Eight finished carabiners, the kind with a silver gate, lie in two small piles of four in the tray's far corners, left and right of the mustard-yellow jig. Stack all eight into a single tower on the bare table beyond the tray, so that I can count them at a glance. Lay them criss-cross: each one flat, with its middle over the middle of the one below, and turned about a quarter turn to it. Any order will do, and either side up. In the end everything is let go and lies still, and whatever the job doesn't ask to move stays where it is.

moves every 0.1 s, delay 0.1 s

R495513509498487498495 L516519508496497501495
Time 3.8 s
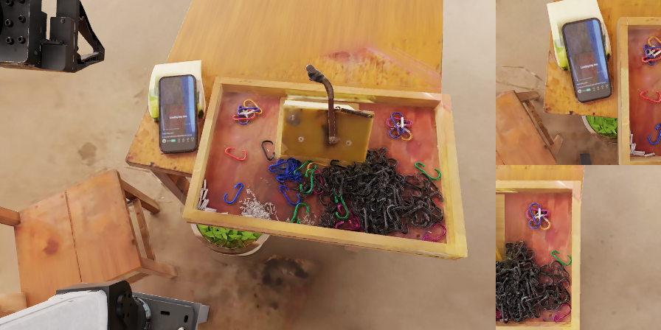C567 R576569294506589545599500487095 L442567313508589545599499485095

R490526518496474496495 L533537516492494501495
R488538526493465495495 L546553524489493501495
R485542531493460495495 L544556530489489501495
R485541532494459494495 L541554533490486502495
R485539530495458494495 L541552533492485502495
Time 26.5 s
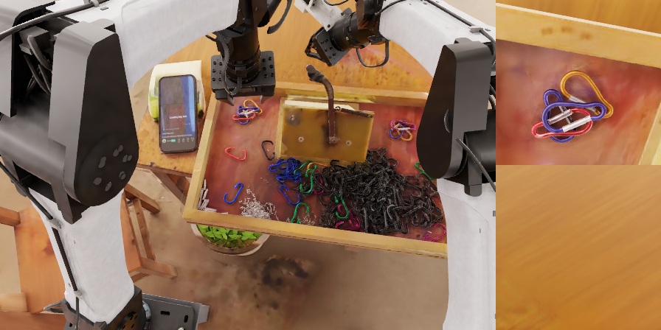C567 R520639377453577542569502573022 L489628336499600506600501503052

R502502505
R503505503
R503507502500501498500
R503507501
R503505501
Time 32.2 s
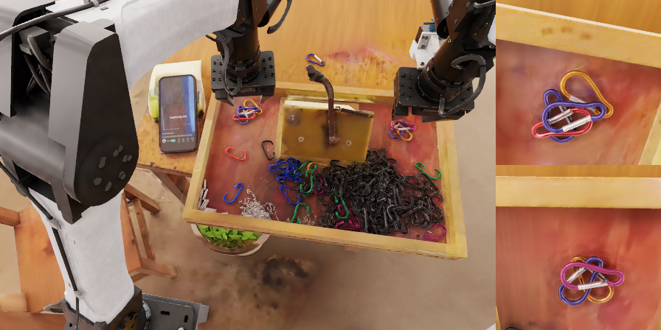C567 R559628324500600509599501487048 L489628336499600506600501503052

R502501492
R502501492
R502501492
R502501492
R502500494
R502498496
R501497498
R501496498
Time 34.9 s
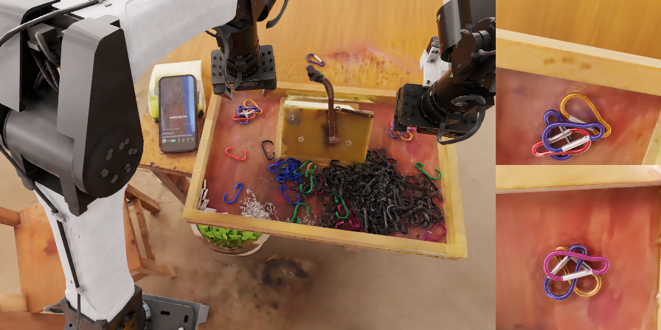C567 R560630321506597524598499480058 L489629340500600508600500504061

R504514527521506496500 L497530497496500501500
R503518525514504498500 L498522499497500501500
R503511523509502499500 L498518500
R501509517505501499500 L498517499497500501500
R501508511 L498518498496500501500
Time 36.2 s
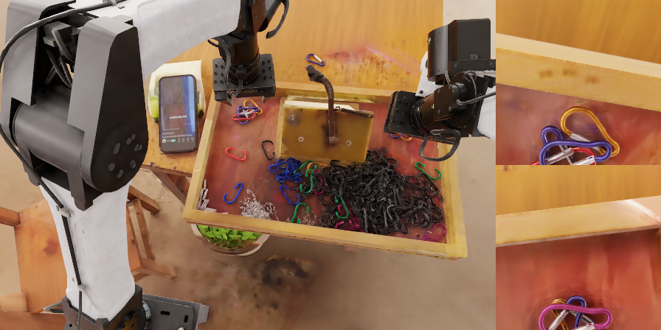C567 R562634327511590542597500475061 L488633340499600507600500504061

R500508505 L497516497496500501500
R500507505 L498511497
R500503504 L499506498
R500500504 L499505499
R499498504 L499505499
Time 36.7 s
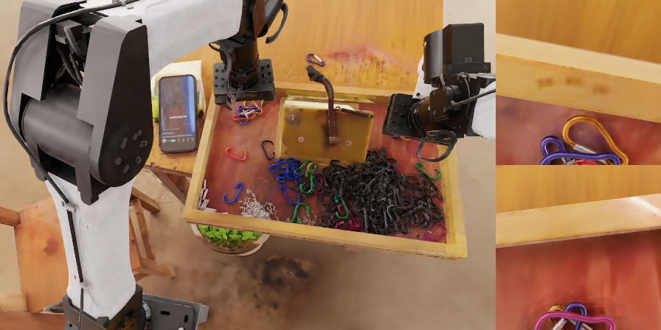C567 R562637327511591541597499475061 L488636340498600505600501504061

R499498503 L499505499
R500499503 L499505499
R500499502 L499505499
R500499502 L499504499
R500499502 L499503499
R500499502
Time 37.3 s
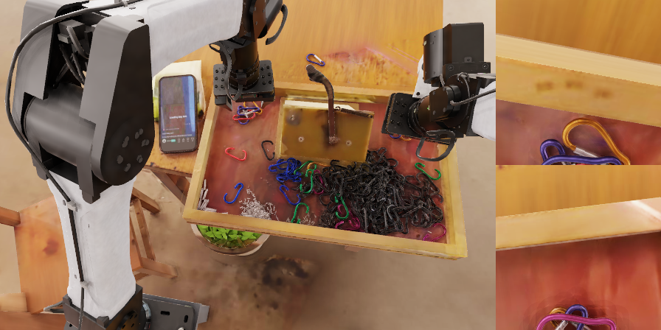C567 R562637327511590542597499474061 L488637340498600504600501504061

R500499502
R500499502
R500499502
R500499502
R500499502
R500502503 L500503499
R500504504 L500505499
R500503504 L500505499
R500503504 L501505501
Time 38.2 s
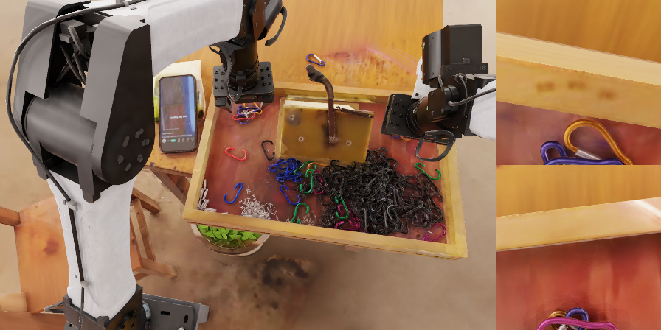C567 R562638328511590541597499474061 L487638339498600503600502504061

R500503504 L501506501
R500505504 L501505501
R500506503 L501503501
R500504502
R500502501
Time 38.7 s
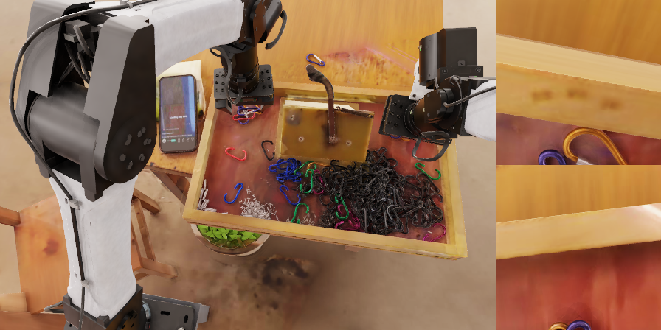C567 R562640329511590542597500474061 L487640339498600503600502504061

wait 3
R500501498
R500501498
R500501498
R500501498
R500501498
R500501498
R500501498
hold
R500502498 L501499500501500500495
R500502498 L501499500501500500495
R500501498 L500500500500500500494
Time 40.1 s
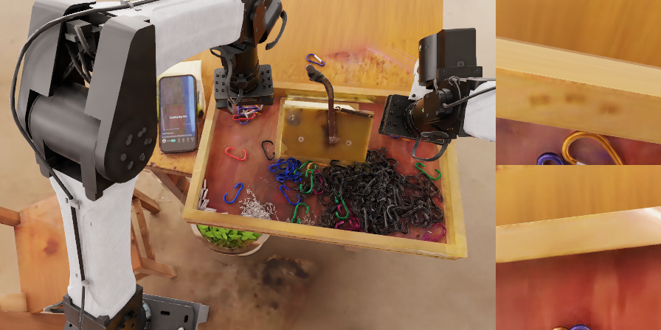C567 R562640329511590542597500474061 L488640339498600504600501504058

L500500499500500500494
L500500499500500500494
L500500499500500500494
L500500499500500500494
L500500499500500500494
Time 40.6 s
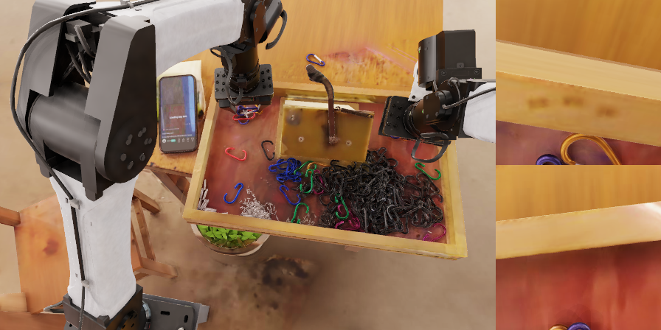C567 R562640329511590542597500474061 L488640340499600504600501504048

L500500499500500500494
L500500499500500501494
L500500499500500500495
R500499501501500500495 L500500499500500500507
R500499501501500500495
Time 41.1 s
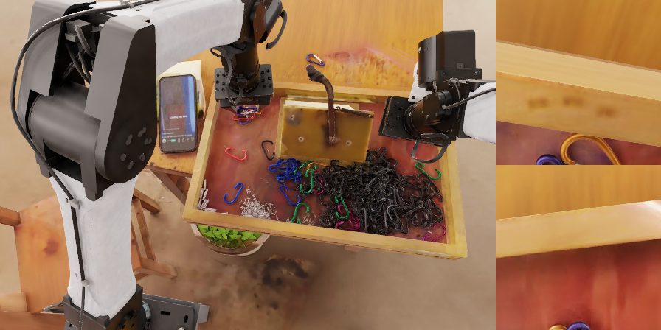C567 R562641328511590542597500474060 L488640340499600504600501504045

R500499501500500500494
R500499501500500500494
R500498501500500500494
R500499501500500500494
R500499501500500500494
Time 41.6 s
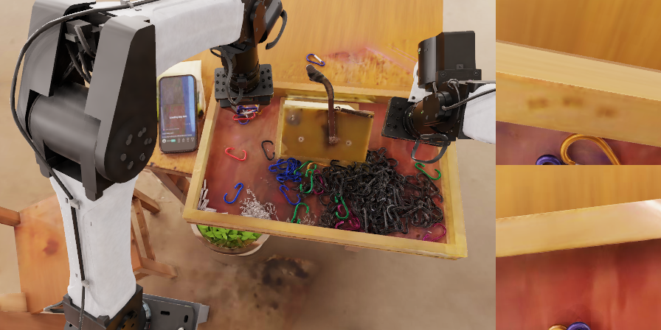C567 R562641328511590542597500474050 L488640340499600504600501504045

R500498501500500500494
R500498501500500500494
R500498501500500500495
R500499501500500500495
R500499501500500500507
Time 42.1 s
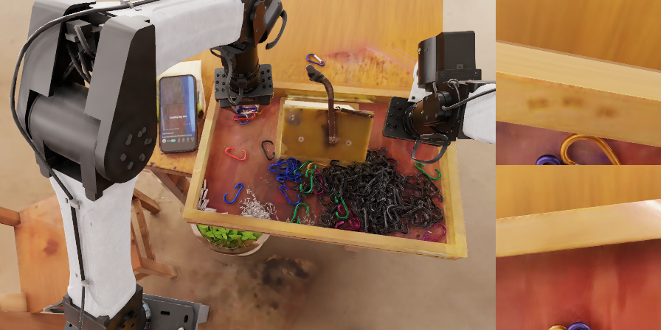C567 R562641328511590542597500474046 L488640340499600504600501504045

hold
hold
hold
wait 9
R500481504502500500509
R500463506504500500500
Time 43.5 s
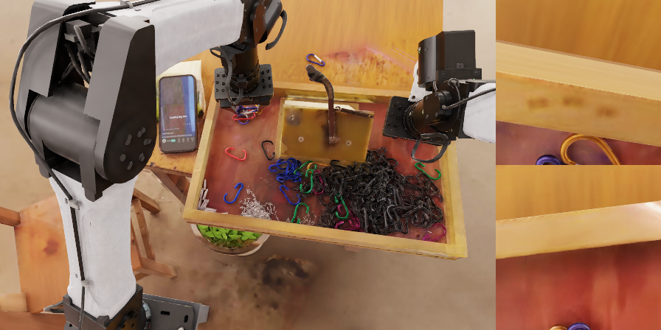C567 R562640329511590542597500474046 L488640340499600504600501504045

R492458512503496500500
R485459515501492501500
R472462526500481501500
R462467531499471501500
R453476540498464500500
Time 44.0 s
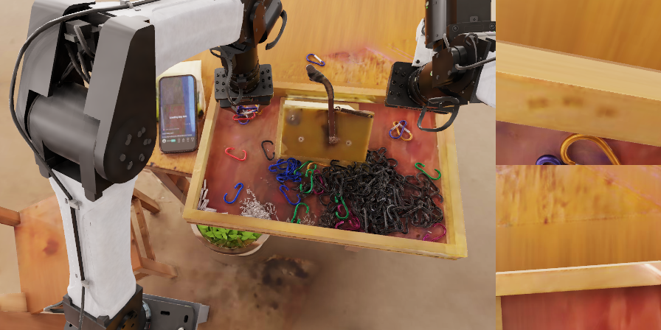C567 R558624338508588548598500483046 L488640340499600504600501504045

R447487544497460500500
R444501546496458500500
R443510546497457500500
R448519540497457500500
R453525534497458501500
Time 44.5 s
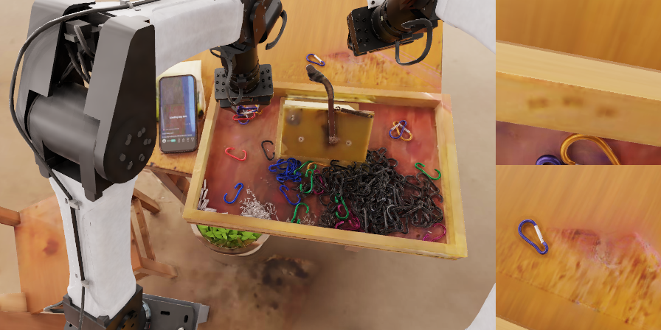C567 R538617362488586549596498528046 L488640340499600504600501504045

R463527522497468501500
R470526513497477502500
R480528500496486502500
R485527497497491502500
R493523495497496502500
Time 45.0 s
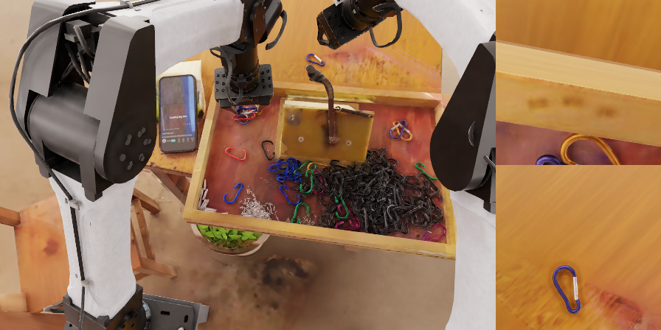C567 R528625372475587543584497555046 L488640340499600504600501504045

R496521497497499502500
R497518497498500502500
R497516498
R497515498
R496512498
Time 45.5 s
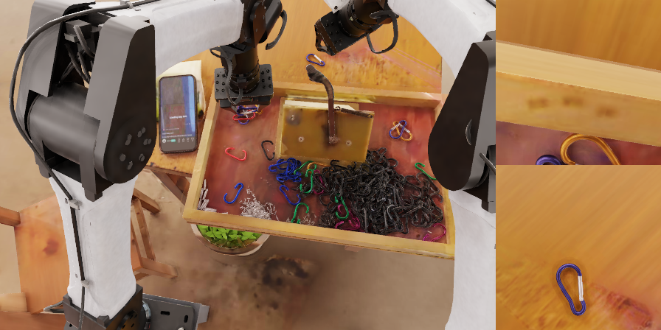C567 R527628371475587542583498555046 L488640340499600504600501504045

R496510499
R497510499
R497511498
R497511498
R497511498
R497511498
R497511498
R497511498
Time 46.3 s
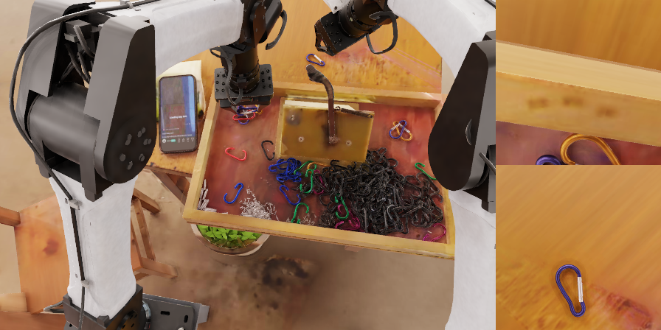C567 R527628371474587542583498555046 L488640340499600504600501504045

R497510498
R497508498
R497506499
R497504499
R497504498
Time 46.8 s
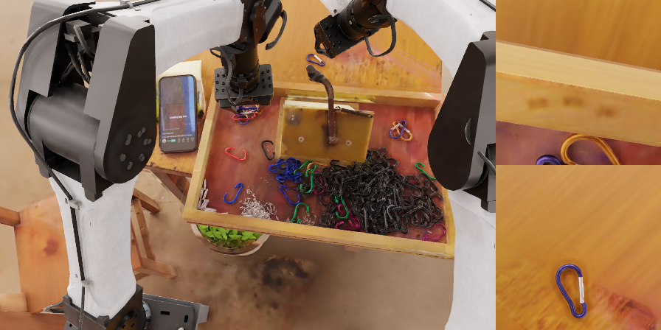C567 R527629371474587542583498555046 L488640340499600504600501504045

R497504498
R497504498
R497504498
R497504499
R498503499
R498502499
R498502499
R498502499
R498502499
R498502499
R498502499
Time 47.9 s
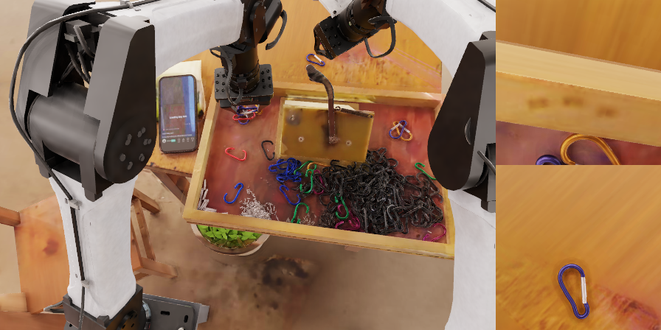C567 R527630371474587541583499555046 L488640340499600504600501504045

R499502499
R499502500
hold
hold
hold
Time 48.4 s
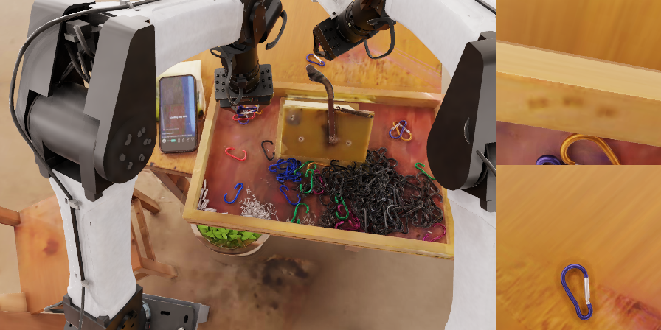C567 R526631371473587541583500556046 L488640340499600504600501504045

hold
hold
R496503506498501499500
R493508512497502498500
R492514514496503497500
R495517507495503496500
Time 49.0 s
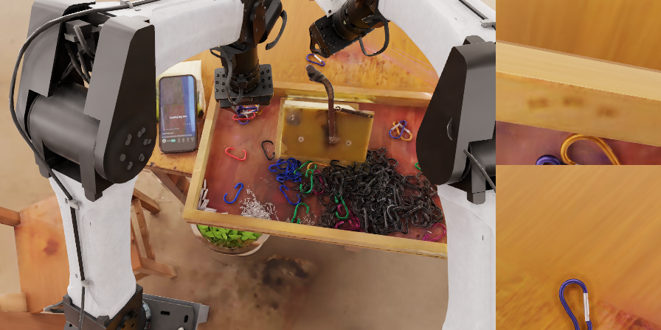C567 R524632374473587541583500556046 L488640340499600504600501504045

R500513501495504496500
R505510499497503497500
R507506499499503497500
R506505500500502497500
R506508501500502497500
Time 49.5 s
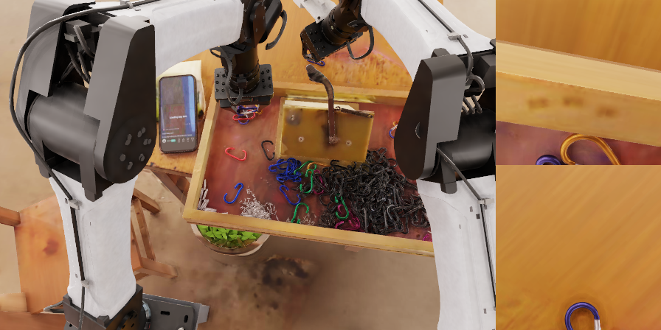C567 R522639375474589537584502554046 L488640340499600504600501504045

R505506502500502497500
R505508502
R505511501
R505509501
R505507501
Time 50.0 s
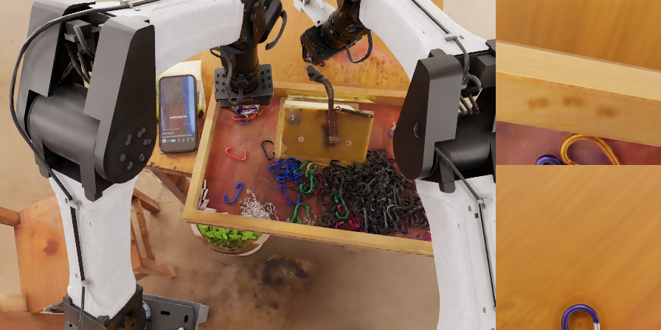C567 R522641375475590537584502554046 L488640340499600504600501504045

R505505501
R505503501
R505503500
R505503500
R505503500
R505504500
R505504500
R505504500
R505504500
R505504500
R504503500
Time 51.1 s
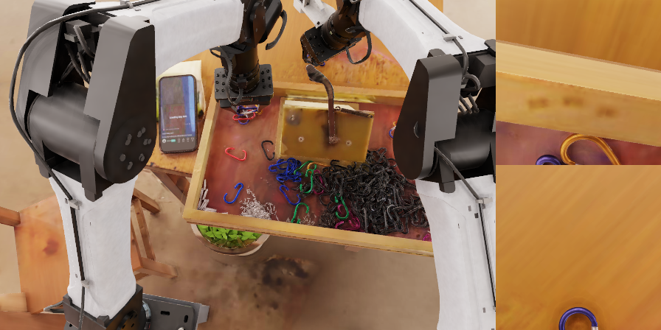C567 R522641375475590537585501553046 L488640340499600504600501504045

R503503499
R502502499
R502502499
R502501500
hold
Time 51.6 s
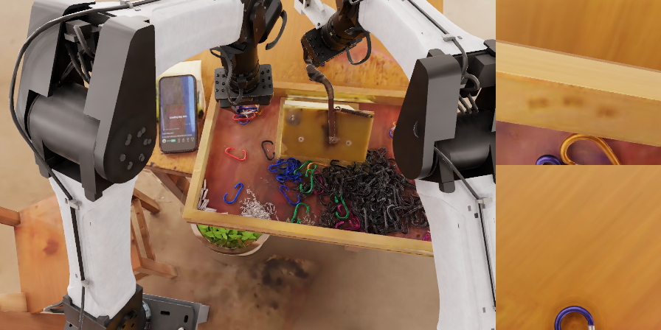C567 R523642375477590537585500553046 L488640340499600504600501504045

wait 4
R502502499 L500500500500500500509
R502503499
R501504499
R501502500
R501500501501500501514
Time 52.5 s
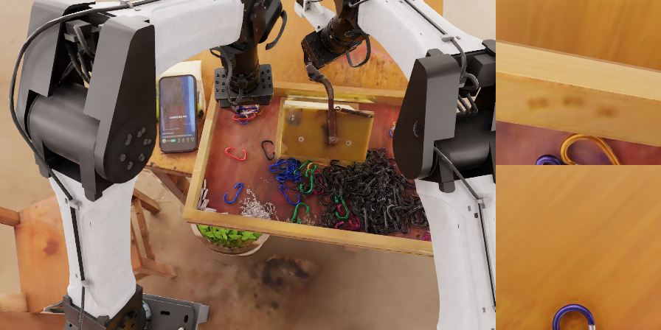C567 R523644375477590536585500553046 L488640340499600504600501504046

R501499501501500501513
R501498501501500501507
R501496501
R501496501
R501496500
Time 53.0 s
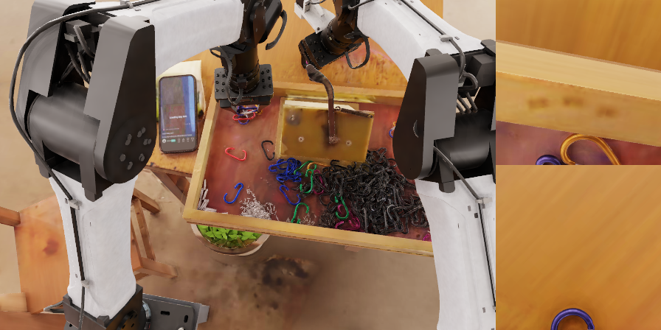C567 R523645375477590537585500553059 L488640340499600504600501504046

R501496499
R501496499
R501496499
R501496499
R500484500502499502500
R498472501504499503500
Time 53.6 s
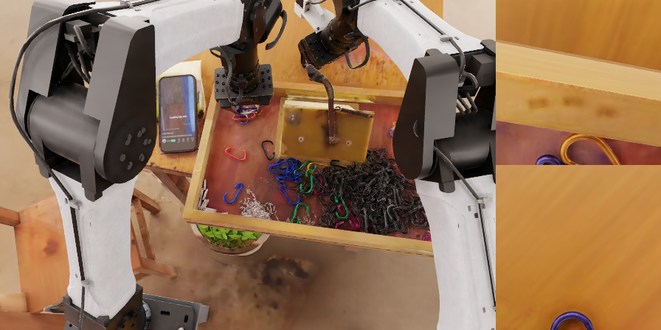C567 R523644375477590538585500553059 L488640340499600504600501504046

R502465501505500504500
R505459502506500504500
R507453498506499503500 L501481502502500500500
R509447495506498502500 L502463504503500499500
R519445483503496499500 L507459505503502499500
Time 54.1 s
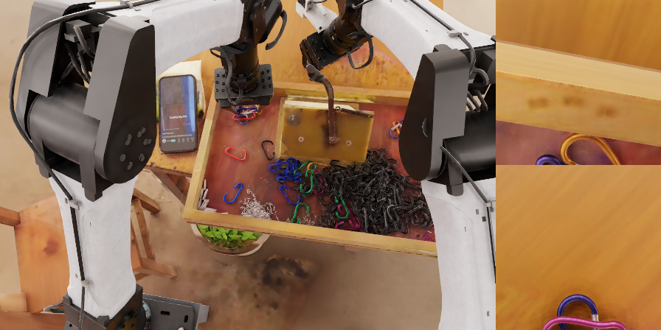C567 R524642373476590537585501553059 L488640339498600504600501504046

R527445472499495496500 L513458508503504499500
R538449453495493493500 L522451517510514495500
R546454440492492491500 L529446523516524492500
R550461430489491490500 L534456527517532491500
R552464430489490489500 L537463532517536491500
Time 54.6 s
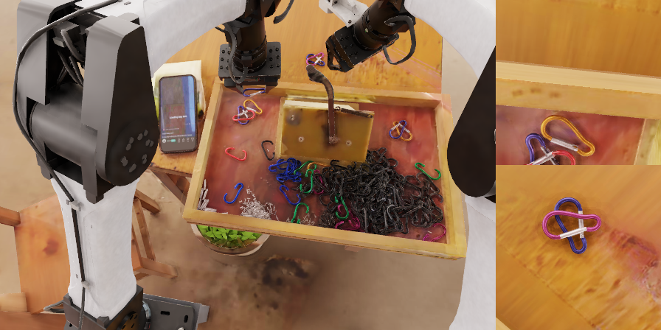C567 R536629359480593530583500556059 L493628344502600510600498492046

R552472428489489489495 L541466538519538489500
R552478425488489489495 L544471539520539489500
R546485430487489489495 L542486539519538490500
R541488439488489489500 L539496540518538491500
R531493456493490492500 L541501541519538490500
